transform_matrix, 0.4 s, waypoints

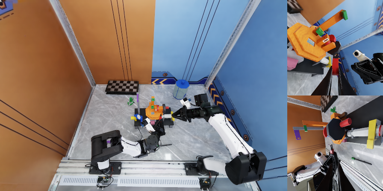R 258 -133 233, 20 80 -57, -6 -57 -82, 11. L 240 -51 189, 93 -38 1, -19 -45 87, 13. Camera -131 52 897, 64 1 -77, 1 -100 -1
right matrix: 0.977 -0.060 0.202 0.258 -0.200 -0.573 0.795 -0.133 0.068 -0.818 -0.572 0.233; gripper: 0.011
left matrix: 0.323 -0.193 0.926 0.240 0.810 -0.449 -0.376 -0.051 0.489 0.872 0.011 0.189; gripper: 0.013

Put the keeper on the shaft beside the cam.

right matrix: 0.978 -0.056 0.202 0.257 -0.198 -0.567 0.799 -0.133 0.070 -0.822 -0.566 0.235; gripper: 0.010
left matrix: 0.222 0.002 0.975 0.252 0.975 -0.007 -0.222 -0.029 0.006 1.000 -0.004 0.186; gripper: 0.000
